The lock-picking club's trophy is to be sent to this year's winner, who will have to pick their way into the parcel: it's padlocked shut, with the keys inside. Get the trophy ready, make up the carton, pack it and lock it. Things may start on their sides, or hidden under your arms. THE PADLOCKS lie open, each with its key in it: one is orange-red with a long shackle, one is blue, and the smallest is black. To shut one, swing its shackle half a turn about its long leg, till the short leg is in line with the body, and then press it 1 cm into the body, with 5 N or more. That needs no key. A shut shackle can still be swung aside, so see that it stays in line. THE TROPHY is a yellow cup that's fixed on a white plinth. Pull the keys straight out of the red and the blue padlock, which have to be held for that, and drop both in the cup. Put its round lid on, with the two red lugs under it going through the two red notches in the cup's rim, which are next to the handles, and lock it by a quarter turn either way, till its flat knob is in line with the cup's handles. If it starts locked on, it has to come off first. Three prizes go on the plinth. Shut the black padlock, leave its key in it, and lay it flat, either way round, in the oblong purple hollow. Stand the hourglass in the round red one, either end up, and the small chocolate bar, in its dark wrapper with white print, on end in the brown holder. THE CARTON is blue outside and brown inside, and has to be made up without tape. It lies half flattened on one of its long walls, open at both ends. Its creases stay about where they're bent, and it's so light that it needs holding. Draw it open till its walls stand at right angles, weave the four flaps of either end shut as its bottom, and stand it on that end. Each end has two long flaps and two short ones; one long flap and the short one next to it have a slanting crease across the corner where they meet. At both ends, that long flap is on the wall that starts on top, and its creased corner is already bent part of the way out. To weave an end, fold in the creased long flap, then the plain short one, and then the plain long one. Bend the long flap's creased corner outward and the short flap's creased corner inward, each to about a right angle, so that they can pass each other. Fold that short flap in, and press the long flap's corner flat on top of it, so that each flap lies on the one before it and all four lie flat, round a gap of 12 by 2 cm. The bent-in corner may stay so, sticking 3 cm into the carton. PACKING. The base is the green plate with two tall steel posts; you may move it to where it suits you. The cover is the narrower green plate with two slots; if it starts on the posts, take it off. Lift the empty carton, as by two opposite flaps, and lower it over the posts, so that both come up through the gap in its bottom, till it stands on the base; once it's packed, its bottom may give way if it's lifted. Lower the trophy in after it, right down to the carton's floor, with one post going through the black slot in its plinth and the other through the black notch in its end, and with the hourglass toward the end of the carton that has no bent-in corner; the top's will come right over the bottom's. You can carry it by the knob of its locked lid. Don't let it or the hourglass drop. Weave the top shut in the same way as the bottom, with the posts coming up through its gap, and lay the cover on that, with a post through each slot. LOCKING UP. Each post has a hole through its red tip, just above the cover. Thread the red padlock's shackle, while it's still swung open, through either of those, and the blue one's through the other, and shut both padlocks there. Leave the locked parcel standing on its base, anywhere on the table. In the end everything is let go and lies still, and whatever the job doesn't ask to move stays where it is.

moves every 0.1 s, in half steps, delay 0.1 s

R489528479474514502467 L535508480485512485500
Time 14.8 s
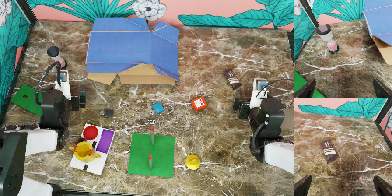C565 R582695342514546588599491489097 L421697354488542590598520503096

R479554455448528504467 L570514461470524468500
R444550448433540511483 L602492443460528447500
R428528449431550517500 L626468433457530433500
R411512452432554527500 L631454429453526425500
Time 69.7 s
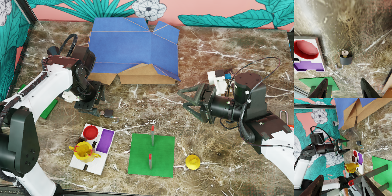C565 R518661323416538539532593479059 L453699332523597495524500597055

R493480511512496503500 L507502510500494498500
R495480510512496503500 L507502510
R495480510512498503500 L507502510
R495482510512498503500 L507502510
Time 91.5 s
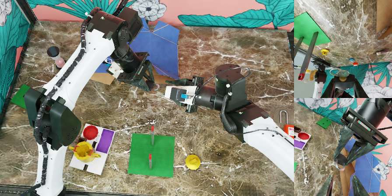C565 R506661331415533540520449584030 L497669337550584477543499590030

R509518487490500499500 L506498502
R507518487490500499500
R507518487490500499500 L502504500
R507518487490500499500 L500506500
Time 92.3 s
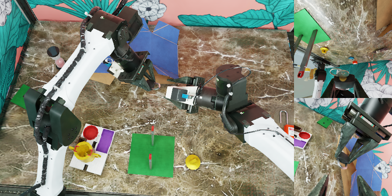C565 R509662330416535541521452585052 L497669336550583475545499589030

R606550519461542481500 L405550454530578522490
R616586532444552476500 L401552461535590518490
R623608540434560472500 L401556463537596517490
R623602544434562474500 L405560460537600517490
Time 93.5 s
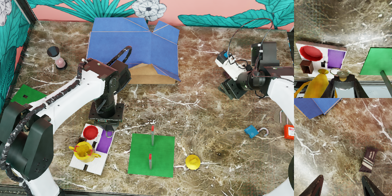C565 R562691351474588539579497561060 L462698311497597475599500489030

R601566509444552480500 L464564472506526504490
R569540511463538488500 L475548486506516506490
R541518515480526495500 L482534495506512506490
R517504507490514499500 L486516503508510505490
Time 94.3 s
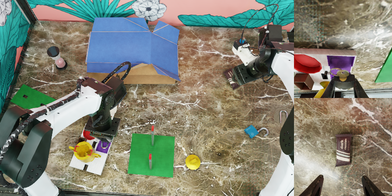C565 R577697360489596526593500537060 L458708305496597477598499478029

R503514492492502499500 L484504495503508508490
R503514492492500499500 L484504495503508508490
R503516492492500499500 L484504495503508508490
R503516492492500499500 L484504497502506506490
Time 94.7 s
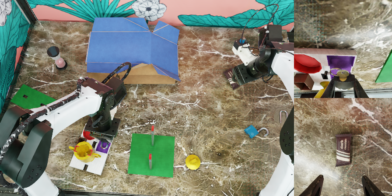C565 R577697360489596526593500537060 L457708305495597476597499477030

R503514492492500499500 L488500501502504506490
R503514492492500499500 L492498503
R503514492492500499500 L496498504
R503514492492500499500 L496498502
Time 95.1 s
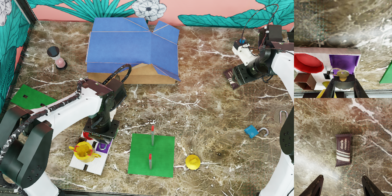C565 R577698360489596526593500537060 L456708304493597477597501476029

R503514492492500499500 L498498502
R503514492494500498500
R503508492
R504502494 L498498502
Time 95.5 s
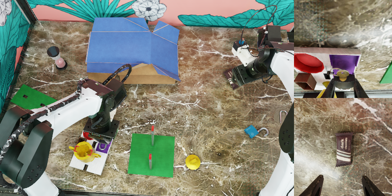C565 R577699360489596524593501537060 L456708304493597477597501475030

R504502496 L496498502
R504502496 L498498502
R504502494
R504502496
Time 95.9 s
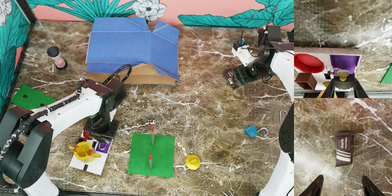C565 R577699360489596524593501537060 L456708305492597477597502475030

R504502494
R504502494
R504502496
R504502494
R504502496
R504502494 L502510506504502498490
R504502494 L505522510508504497490
R504502496 L502528506508504497490
R504502494 L500530500506504498490
R504502494 L500522502
R504502496 L500514504
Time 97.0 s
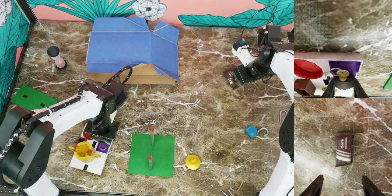C565 R577699360489596524593501537060 L456711305492598480597502474030

R504502494 L500506502
R504502496 L500504498500500500490
R504502496 L498504496
R504502496 L498504496
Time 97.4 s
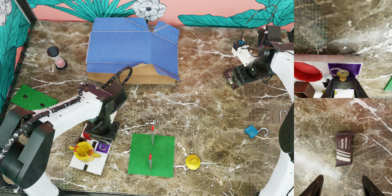C565 R577699360489596524593501537060 L456712305493598481596502474030

R504502494 L498504496
R504502494 L498504496
R502502496 L498504496
R502502496 L498504496
R502502496 L498504498
R502502496
R502502496
R502502496
R502502496
R502502496
R502502496
R500502496
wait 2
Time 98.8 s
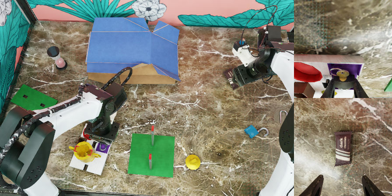C565 R577699360490597524593501536060 L456712305493598481596502474030

hold
L504500498498500498516
L506500496496500496516
L503498492494498498512
L501498488492500499500
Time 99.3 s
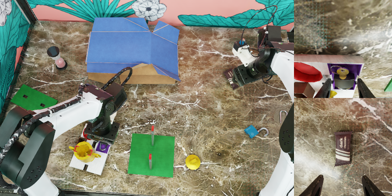C565 R577699360490597524593501536060 L456712305493598481596502474044

L497466488492498501500
L491434493490498501500
L487398513494506500500
L478376532498516502500
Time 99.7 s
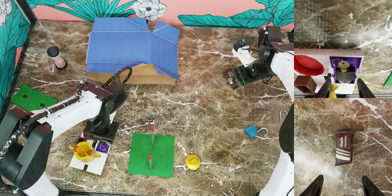C565 R577700359490597523593501536060 L455708305492598479596502473044

L483366521498526500500
L488364499498534500500
L513374453496534494500
L533386422497534490500
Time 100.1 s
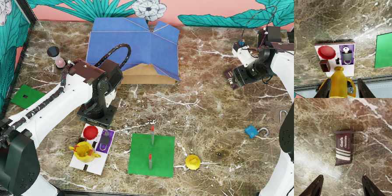C565 R577700359490597523593501536060 L456688311494599485593501464044

L551408392497534490490
L558424384497530490490
L566444385497524492494
L573456391501518492500
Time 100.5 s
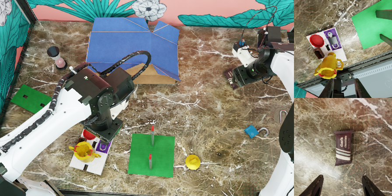C565 R577700359490597523593501536060 L464674297495599490583498444035

L585474396502514494500
L597488401502510494500
L604494403501508492500
L612500402501508490500
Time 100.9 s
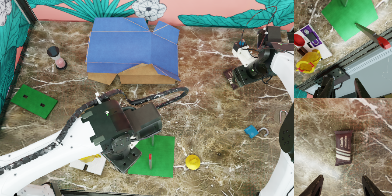C565 R577700359490597523593501536060 L477670279496600494572498431034

L620512412503510490500
L629516419503514488500
L638530442505516488500
L642542462505518488500
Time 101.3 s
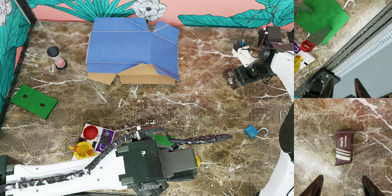C565 R577700359490597523593501536060 L494672264498600496563498422034

L639554505507516487500
L635560539507516487500
L619562570507516489500
L606564591507520491500
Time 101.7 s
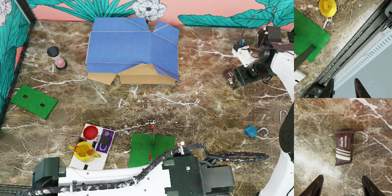C565 R577700359490597523593501536060 L514680262501600498555498417034

L587564602508520495500
L573562605506522500500
L561556600504522500500
L552550593504520498500
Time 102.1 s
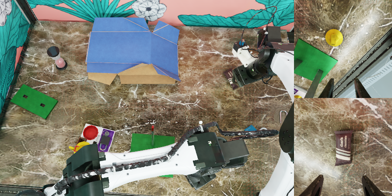C565 R577700359490597523593501536060 L526690278501600500550499413034

L534538562502518498500
L520526533500516500500
L513516511500512500500
L512510505500508498500
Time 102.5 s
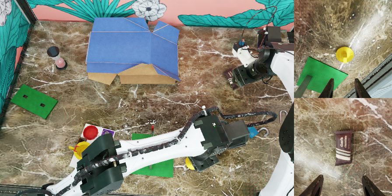C565 R577700359490597523593501536060 L530695287501600500544500410034

L510510503
L510510503
L510512503
L510510501
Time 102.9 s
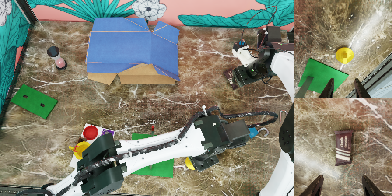C565 R577700359490597523593501536060 L530695288501600500542500409034

L510510501
L510510501
L510510503
L510510503
L510510501
L510510501
L510510501
L510510503
L510510501
L508508501
L506506502
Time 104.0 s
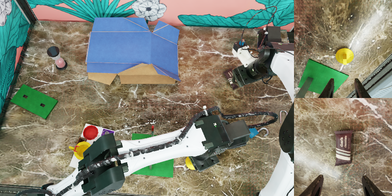C565 R577700359490597523593501536060 L530696288501600500541500409034

L506504502
L506504500
L506504500
L506504500
L506504502
L506504502
L506504502
L506504502
L506504500
L508524501500498498500
L508544501500494498500
L508568501500492498500
L508584499500490500500
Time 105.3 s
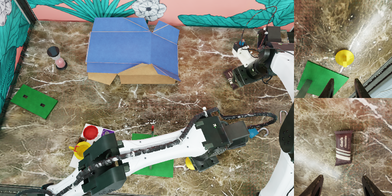C565 R577700359490597523593501536060 L530699288501600500541500409034

L510578493500492500500
L511570487
L505554490500496500500
L503540492500496500500
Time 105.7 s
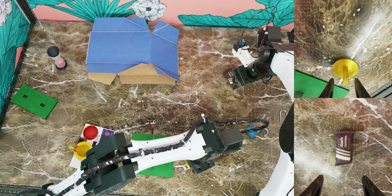C565 R577700359490597523593501536060 L529710287499600500544500410034

L504526496
L502520498
L504506506500498500500
L507496514500498498500
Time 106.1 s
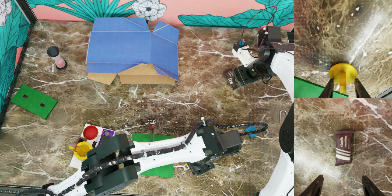C565 R577700359490597523593501536060 L530712286500600500544500410034

L505496512
L509492507
L507494508
L505494508
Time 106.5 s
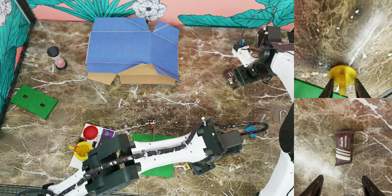C565 R577700359490597523593501536060 L531712287500600500544500410034

L505496508
L505496508
L504496506
L504496506
L505496508
L504496506
L504496506
L502496506
L502496506
L502496506
L507494510502498496500
L509492511
L509494511
L507492512
L502496506
L498500502500500500500
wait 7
L490506501498500504466
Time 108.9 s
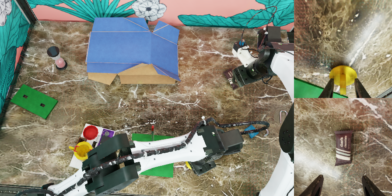C565 R577700359490597523593501536060 L531712287501600500544500410034

L484514497498500506466
L482512497499500508486
L480512495497500508492
L483470489498498506492
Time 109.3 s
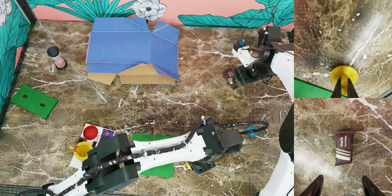C565 R577700359490597523593501536060 L531712287501600500544500410009

L485428481500498502492
L459410451498494504492
L443396426500490502492
L424384409502486498492
L415386402502482500492
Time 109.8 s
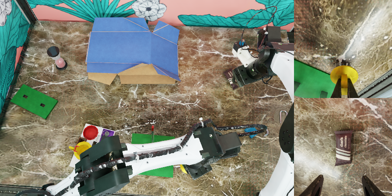C565 R577700359490597523593501536060 L524704281496600499547501411009

L406394414502476500492
L399404427500472502492
L386410446500466504492
L379412458500462504492
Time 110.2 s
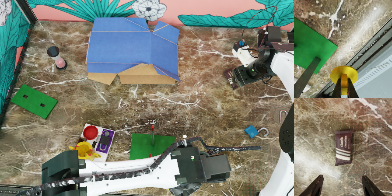C565 R577700359490597523593501536060 L510690268497600500553502415009

L370416477500462504492
L365424489500462504492
L362436509500464504492
L363448525500462504492
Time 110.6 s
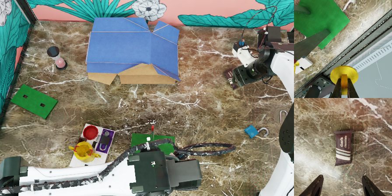C565 R577700359490597523593501536060 L492678264497600500566502425009

L369462547498462504492
L375470555498462502492
L386482566500466500492
L396490569502470496492
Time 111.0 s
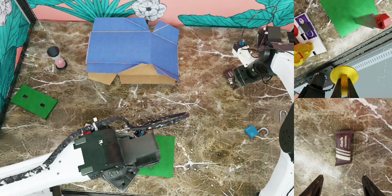C565 R577700359490597523593501536060 L472672274498600500582501443009

L399498573502474496492
L399502573502476498492
L398514567504476498492
L402522559506474496492
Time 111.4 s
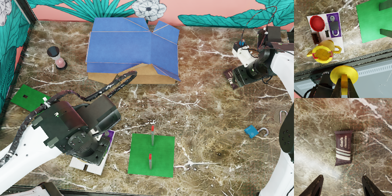C565 R577700359490597523593501536060 L455672287500600500593500464009

L436540536506488496492
L473552522506500496492
L501544512506510498492
L509528513506508496492
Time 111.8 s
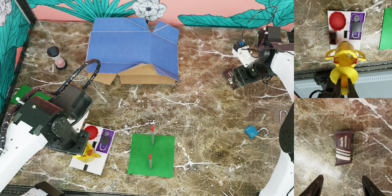C565 R577700359490597523593501536060 L442680291499600499597501475009

L511508513508506495492
L507500508504504498492
L504498502
L504498500
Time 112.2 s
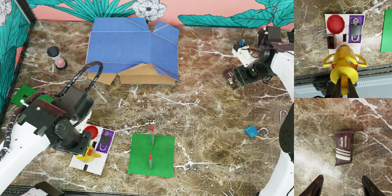C565 R577700359490597523593501536060 L443682293500600501596500473009

hold
L504498500
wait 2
L506506502504502498492
L510514501504504498492
L508516499
L506512500
L504504502
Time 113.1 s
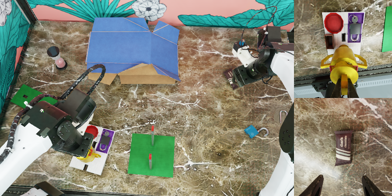C565 R577700359490597523593501536060 L444684292500600500596500472009

L504500502
L500496502
L496496502500498500492
L496496500
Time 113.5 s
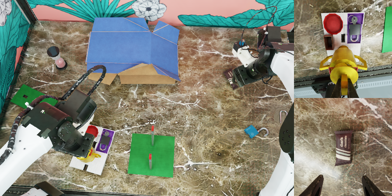C565 R577700359490597523593501536060 L444685292500600500596500471009

L498496500
L498496502
L500496502
L500496502
L500496502
L500496502
L500496502
L500496502
L500496502
L500496502
L500496502
L500496502
L500496502
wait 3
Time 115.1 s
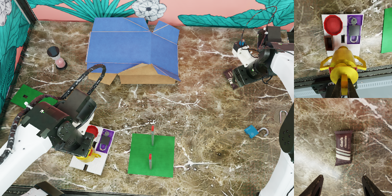C565 R577700359490597523593501536060 L444684292500600501596500472009

hold
L496500500500498500492
L496500502
L496500502
hold
L500500498
L502502498
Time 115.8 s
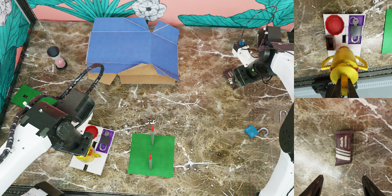C565 R577700359490597523593501536060 L444684293500600501596500473009

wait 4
L502510502502500498492
L505518508
L504524504
L504526502502502498492
L502520500
L502514502
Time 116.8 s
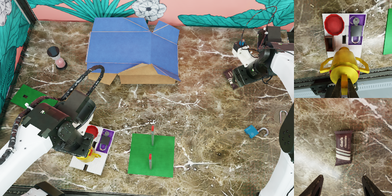C565 R577700359490597523593501536060 L443687292500600501596500473009

L502506500
L500506496498502500492
L500506494
L500506496
L500506496
L500506498
L502506498
L502506498
L502506498
L500506498
L500506498
L500506498
L502506498
L502506498
L500504498
L500504498
L498502498500518500492
L498500500500536500492
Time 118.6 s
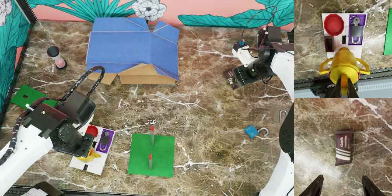C565 R577700359490597523593501536060 L444687292500600501596500472009

L500494504502558500492
L502488506502574500492
L503488508504584500492
L503488508504588498492
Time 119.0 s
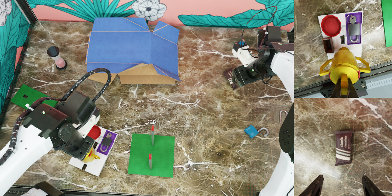C565 R577700359490597523593501536060 L443687293500600501586500449009

L502488506504592498492
L502488506502592498492
L502488506502594498492
L502488506502594498492
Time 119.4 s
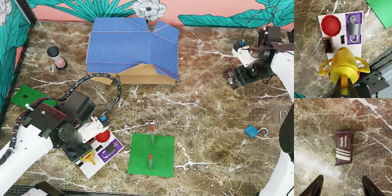C565 R577700359490597523593501536060 L443687293501600500557500418009

L508488503502594494492
L512490501499594492492
L510490499499592492492
L510492499500592494492
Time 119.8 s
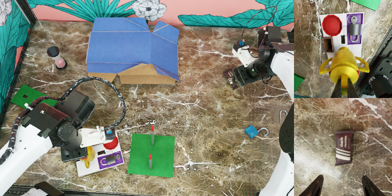C565 R577700359490597523593501536060 L443687293501600500517500401009

L508494499500578494492
L508494499500564494492
L508494497500542494492
L508494499500526494492
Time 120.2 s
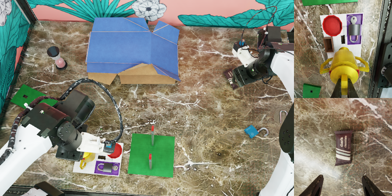C565 R577700359490597523593501536060 L444686293502600500482500402009

L502502500500514498492
L496508502500510502492
L496508502500506502492
L496506500
